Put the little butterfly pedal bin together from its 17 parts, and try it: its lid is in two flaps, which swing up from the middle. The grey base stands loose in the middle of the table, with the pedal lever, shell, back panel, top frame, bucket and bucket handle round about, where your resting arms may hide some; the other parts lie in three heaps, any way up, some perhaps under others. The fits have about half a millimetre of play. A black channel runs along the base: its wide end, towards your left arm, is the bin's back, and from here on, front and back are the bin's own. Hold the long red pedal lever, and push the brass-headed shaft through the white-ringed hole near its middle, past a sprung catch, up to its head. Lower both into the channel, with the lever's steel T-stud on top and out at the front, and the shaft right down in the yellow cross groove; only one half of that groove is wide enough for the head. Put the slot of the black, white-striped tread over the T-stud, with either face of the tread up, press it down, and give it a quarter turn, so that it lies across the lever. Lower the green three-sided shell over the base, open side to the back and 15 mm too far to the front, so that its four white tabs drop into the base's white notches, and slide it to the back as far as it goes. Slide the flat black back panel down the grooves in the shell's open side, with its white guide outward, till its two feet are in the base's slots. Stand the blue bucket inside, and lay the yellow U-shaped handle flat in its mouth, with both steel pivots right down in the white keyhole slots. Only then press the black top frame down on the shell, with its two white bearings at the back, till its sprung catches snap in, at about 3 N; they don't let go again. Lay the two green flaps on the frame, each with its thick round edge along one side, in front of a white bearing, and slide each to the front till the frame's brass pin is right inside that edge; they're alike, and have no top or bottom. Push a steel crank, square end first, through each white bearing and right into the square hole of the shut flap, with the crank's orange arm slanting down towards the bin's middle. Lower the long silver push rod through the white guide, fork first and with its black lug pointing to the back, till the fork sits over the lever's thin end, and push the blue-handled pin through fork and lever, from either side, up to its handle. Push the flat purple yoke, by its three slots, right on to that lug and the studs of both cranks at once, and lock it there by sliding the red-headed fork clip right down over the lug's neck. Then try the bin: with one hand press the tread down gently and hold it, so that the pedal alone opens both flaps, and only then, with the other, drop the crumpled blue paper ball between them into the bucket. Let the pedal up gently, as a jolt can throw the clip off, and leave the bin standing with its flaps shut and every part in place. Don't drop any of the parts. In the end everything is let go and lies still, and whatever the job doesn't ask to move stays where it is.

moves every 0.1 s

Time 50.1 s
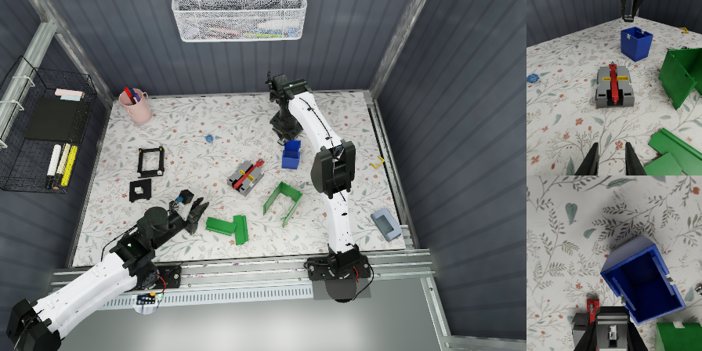C562 R519712400499600508579506439026 L457709338560536572577500436022

R464520491491501503500
R465521491492501503500
R466522491492501503500
R468520490493501502500
R475512492495501502500
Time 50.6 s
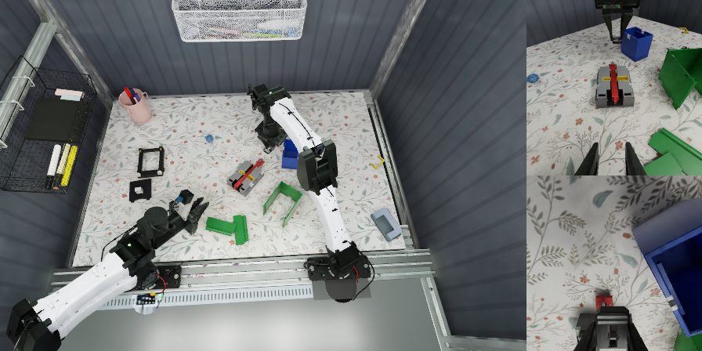C562 R507723398499600499580500440026 L457709338560536572577500436022

R480510492495501502500
R483507493496501502500
R485508493496501502500
R485509492496501502500
R487505492496501502500
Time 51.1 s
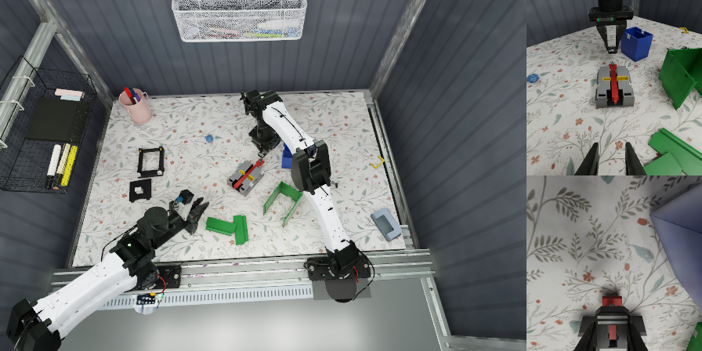C562 R503727396499600496580498440026 L457709338560536572577500436022

R490505494497501502500
R492504496
R493505496
R494508495
R494510494
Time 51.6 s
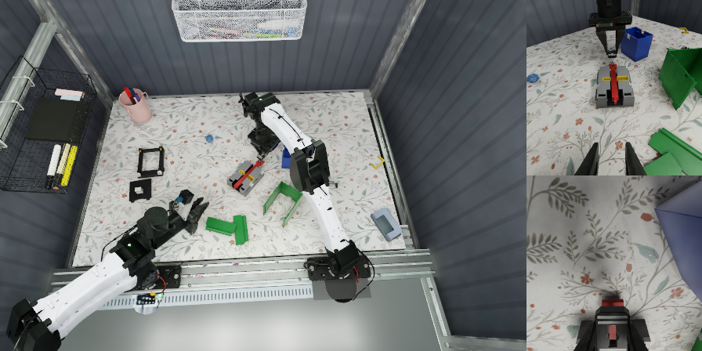C562 R502730396500600494579497439026 L457709338560536572577500436022

R494506495
R493500496
R493497497
R494497495
R494496495
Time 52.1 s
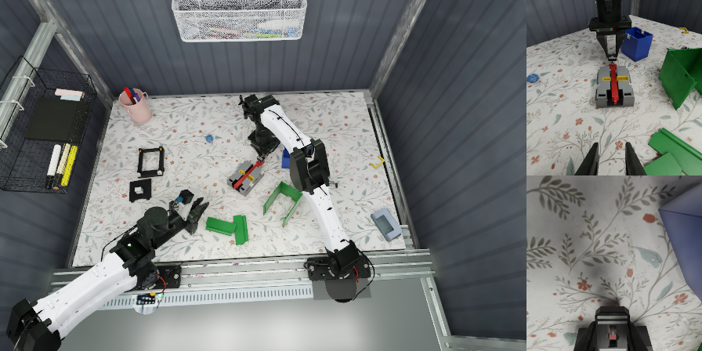C562 R502732396499600494579497439026 L457709338560536572577500436022

R494496495
R495496496
R496495497
R498496498
R499496500
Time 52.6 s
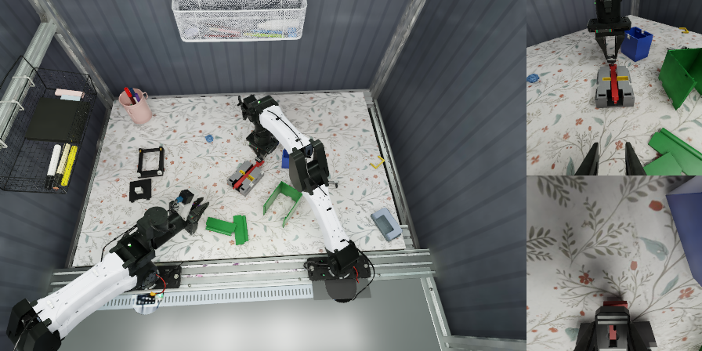C562 R500732395498600493579497439026 L457709338560536572577500436022

R500496501
R500496501
R500496501
R500496501
R500496501
R500496501
R500496501
R500497501
R500497501
R500497501
R500497501
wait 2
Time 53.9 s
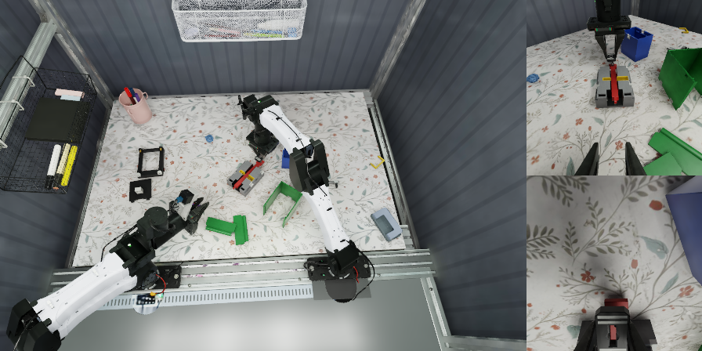C562 R500731395497600494579498439026 L457709338560536572577500436022

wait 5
R501504498
R501506497
R501509496
R500511496501499500500
R499510498
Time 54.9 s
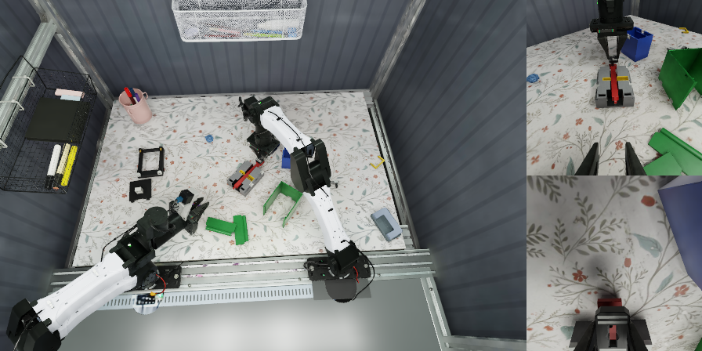C562 R501732393498600492579497439025 L457709338560536572577500436022

R498507500
R498505502
R499504502
R500504500
R500504500
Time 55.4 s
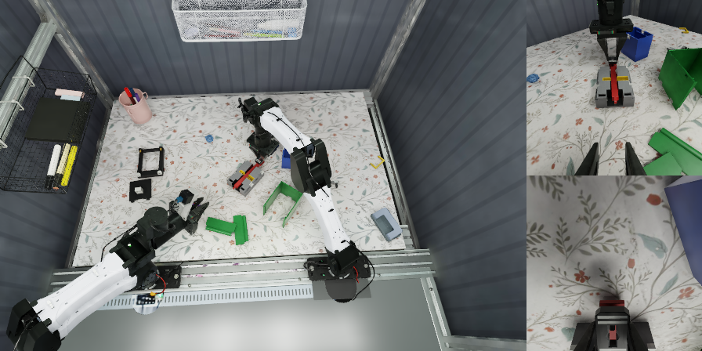C562 R500733393497600494579498439025 L457709338560536572577500436022

R501504499
R501503500
R501502499
hold
hold
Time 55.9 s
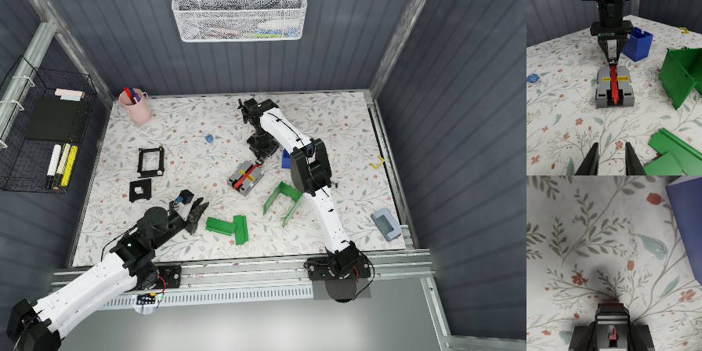C562 R501734393497600494579498439025 L457709338560536572577500436022

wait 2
R500500501
R499500502
R499500502
R498500502
R498500503
R498500503
R498501503
R499501502
R499502501
R500504500
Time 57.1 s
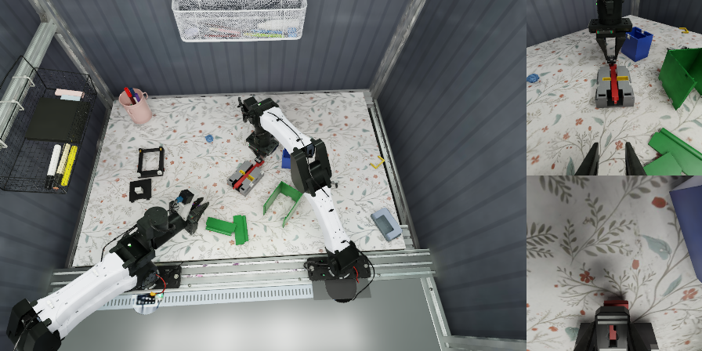C562 R500732394496600496579500439025 L457709338560536572577500436022

R500504499
R501506499
R501507498
R501507498
R501506499
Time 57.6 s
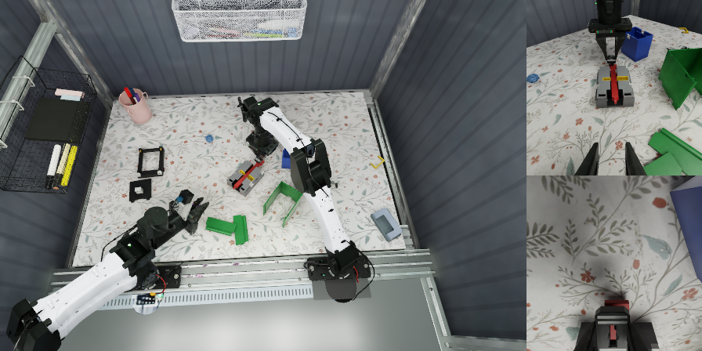C562 R500733394497600495579500439025 L457709338560536572577500436022

R501505499
R500503499
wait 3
R502501499
R504502499499501500500
R504502499
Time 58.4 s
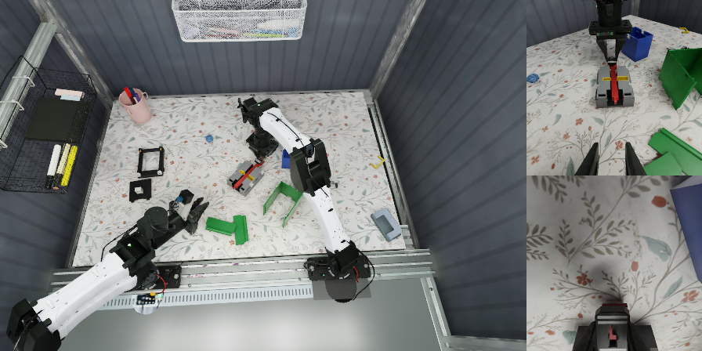C562 R500734394497600494579499439025 L457709338560536572577500436022

R503501499
R503501500
R503501500
R503500501
R503500501
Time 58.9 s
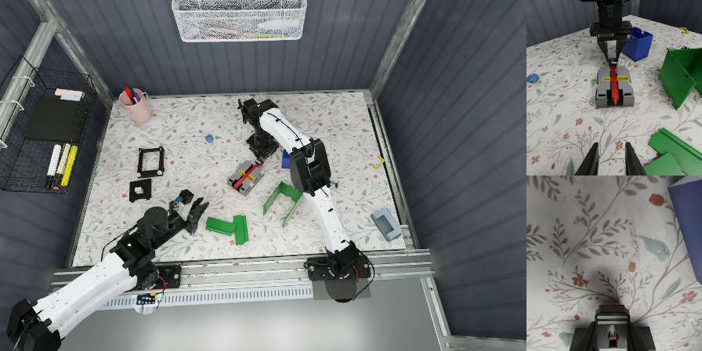C562 R500734393498600493579498439025 L457709338560536572577500436022

R502499501
hold
R500498500
R500497501
R500496501
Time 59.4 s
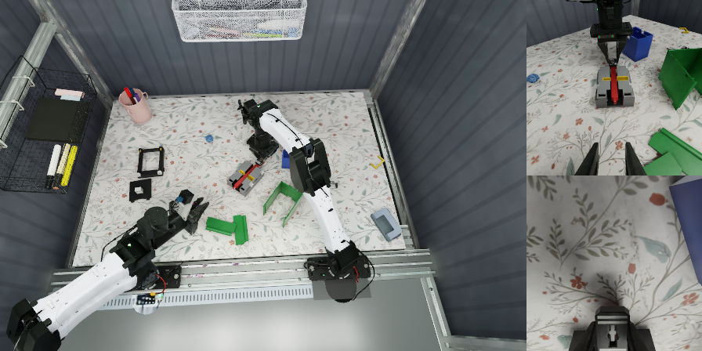C562 R501735393498600493579498439025 L457709338560536572577500436022

R500496501
R499496501
R499496501
R499496501
R499496501
R499496501
R499496501
R499496501
R500497501
R500497501
R500497500
R499497500
R499497500
R500497500
R498500499
R497502497501501501500
R497506497
R499509496500502500500
R498512498500503500500
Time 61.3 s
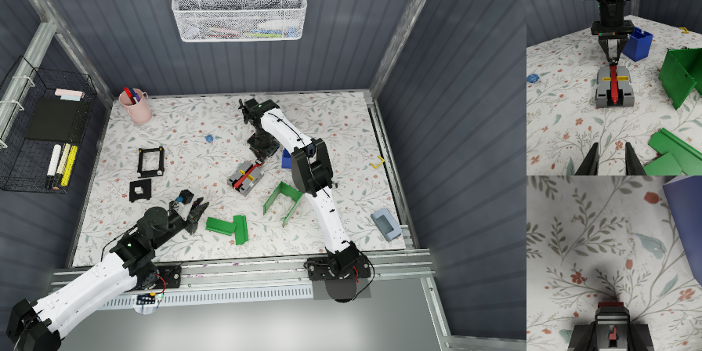C562 R501734393497600494579499438025 L457709338560536572577500436022

R499514497499503500500
R499511498
R499511498
R499511498
R499511497
R499511498
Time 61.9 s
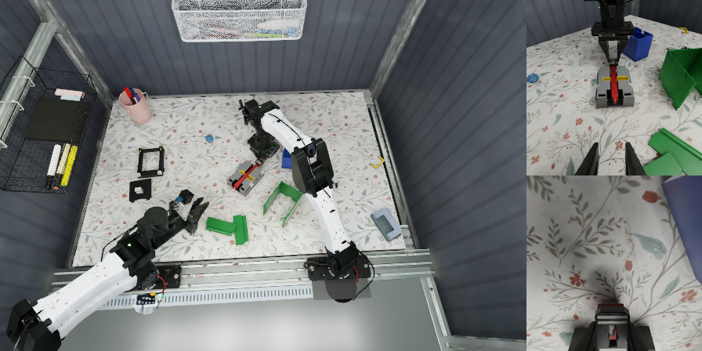C562 R501735393496600495578500437025 L457709338560536572577500436022

R499511498
R500510497
R500508496
R500506497
R500504498
